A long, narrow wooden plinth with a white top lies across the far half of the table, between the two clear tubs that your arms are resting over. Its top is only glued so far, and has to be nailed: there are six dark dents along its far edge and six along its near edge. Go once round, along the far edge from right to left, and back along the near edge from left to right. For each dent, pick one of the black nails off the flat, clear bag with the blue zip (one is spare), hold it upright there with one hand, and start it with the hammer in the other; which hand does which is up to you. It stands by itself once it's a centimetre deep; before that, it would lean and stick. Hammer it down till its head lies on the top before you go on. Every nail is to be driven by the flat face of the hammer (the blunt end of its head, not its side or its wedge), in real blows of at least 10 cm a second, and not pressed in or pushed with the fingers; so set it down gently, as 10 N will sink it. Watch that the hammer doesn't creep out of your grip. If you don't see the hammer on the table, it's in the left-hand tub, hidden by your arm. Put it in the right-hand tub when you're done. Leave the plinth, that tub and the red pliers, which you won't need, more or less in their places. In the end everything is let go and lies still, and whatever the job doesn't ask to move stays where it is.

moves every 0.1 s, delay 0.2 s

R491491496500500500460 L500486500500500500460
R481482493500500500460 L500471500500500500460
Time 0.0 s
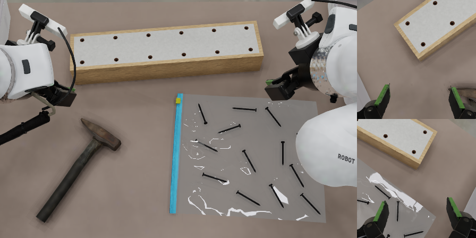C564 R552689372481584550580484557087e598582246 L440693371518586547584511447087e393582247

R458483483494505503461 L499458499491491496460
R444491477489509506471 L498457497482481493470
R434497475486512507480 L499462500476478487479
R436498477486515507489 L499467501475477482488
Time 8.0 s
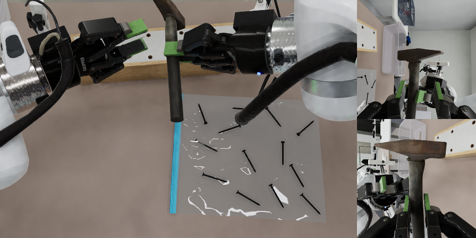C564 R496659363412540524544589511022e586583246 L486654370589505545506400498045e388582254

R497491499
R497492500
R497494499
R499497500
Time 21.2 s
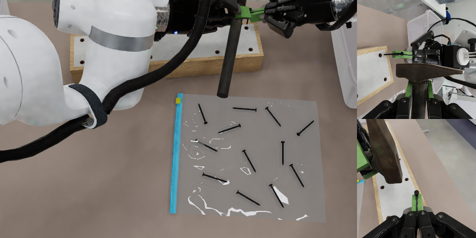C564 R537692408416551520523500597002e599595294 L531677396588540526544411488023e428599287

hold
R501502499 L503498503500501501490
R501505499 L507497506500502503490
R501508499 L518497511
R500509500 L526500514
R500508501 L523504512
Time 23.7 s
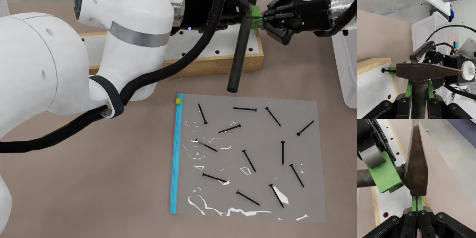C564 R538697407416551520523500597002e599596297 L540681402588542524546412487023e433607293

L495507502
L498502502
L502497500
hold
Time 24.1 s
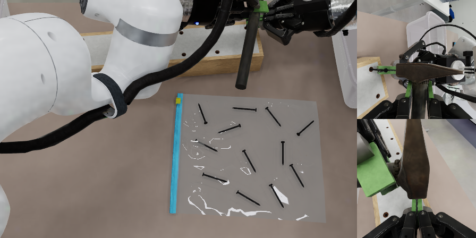C564 R538697407416551520523500597002e599596297 L541679402587542525546412487023e433606292

hold
hold
hold
hold
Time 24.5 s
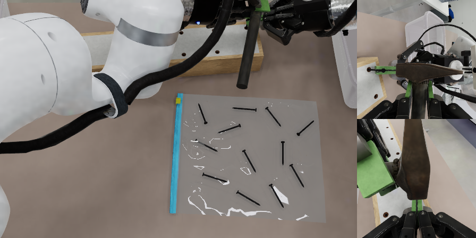C564 R538697407416551520523500597002e599596297 L541678402587542525546412487023e433606292

R500500500500500500516 L503497500
R500498500500500500516 L505495499499501499490
R500498500500500500514 L505496499
R499493501500500501505 L502499499
R512486498
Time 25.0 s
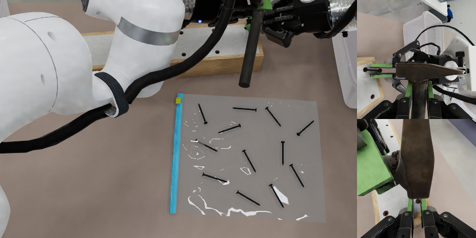C564 R538698407416551520523500597018e599596297 L542677401588541524545412487023e434606292

R525479494
R534479473488498498500
R531486454476496494500
R517495447470495489500 L491518503
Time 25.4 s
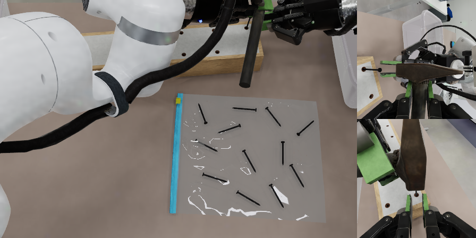C564 R548693400418555513522511597017e600593292 L542677401588542524545412487023e434606293

R508498450470497486500 L483536505
R503502452471499482500 L494518502
R504499454472501479500 L514482496
R506496456475504476500 L508494496
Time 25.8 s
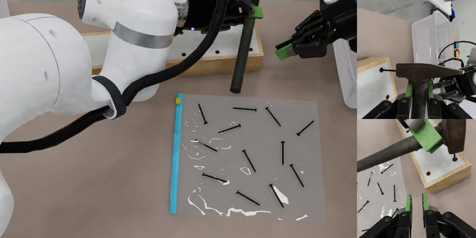C564 R551695379432571483527546585017e599590285 L539684403588541523545411487023e434607294

R507496457477505474500 L489528501
R506497457482508471500 L489525504
R506497455486509468500 L511484499
R505496460490508470500 L509492496
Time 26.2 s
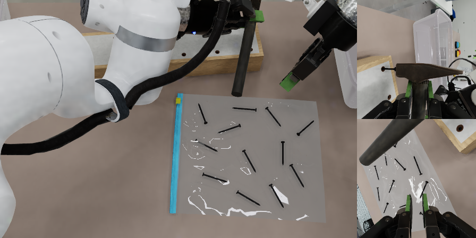C564 R553695364456582464550556566017e596587280 L538689403588541523545411488023e434608294

R504496466491507474500 L491528499
R505498479493506483500 L492527503
R505498485496504490500 L516484499
R502497493498502496500 L523472492
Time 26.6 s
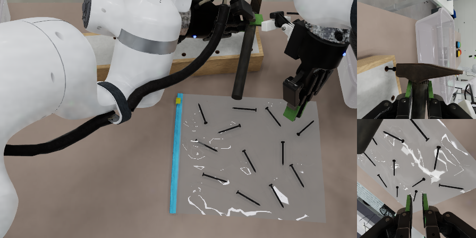C564 R554695350484588456574540554017e593585274 L538692403588541523545411488023e434609295

R501496496 L509492494
R501496499 L480529506
R501496499 L469540511
R501496499 L480510504
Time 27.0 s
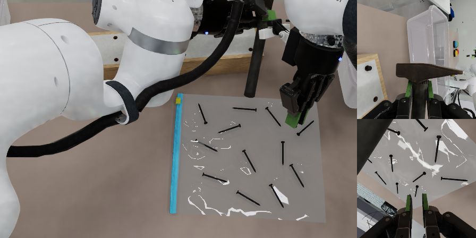C564 R554695348487588455576538553017e592585273 L540690402587542524546412488023e434608295

R501496499 L496472498
R501497499 L501466495
L498482496
L496504500
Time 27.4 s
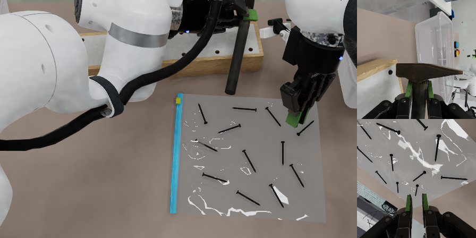C564 R554694348487588455576538552017e592585273 L537682403588541524544411487023e432608296

L499503501
L501498500
L500500499
hold
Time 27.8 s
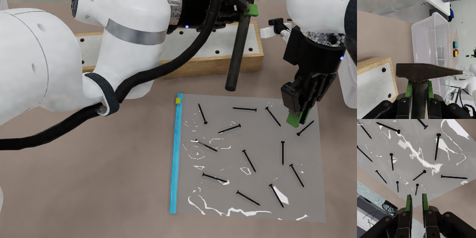C564 R554694348487588455576538552017e592585272 L536683403588542524545412487023e431606294

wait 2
R501499488500502494500 L489490499
R503499476499505489500 L478479498
R504502460501507478500 L464476497500499500490
R506506454502509471500 L459481496
R504520466503506475500 L468495496
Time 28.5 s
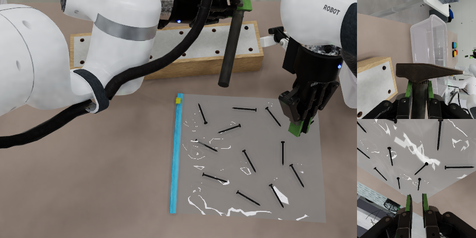C564 R556694339498589454585526545017e591584268 L528676403588541525545412488023e427602292

R502531484504504484500 L480499497
R503529500502503493500 L493501499
R501520501
R499504502
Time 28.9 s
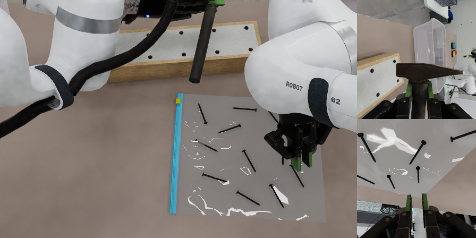C564 R557704329518588456592501540017e590583263 L519675402587542525546412488023e421597289

R500501501
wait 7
R501508499
R503516498
R503520499
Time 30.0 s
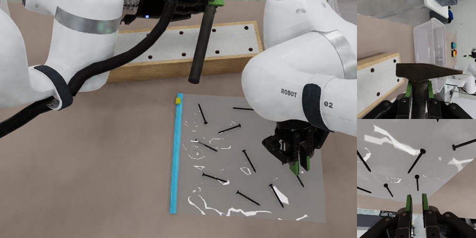C564 R557706329518588457592500540017e589584266 L519674402588542525545412488023e421597289

R501516501
R499508502
R500505500
R500503500500500500483
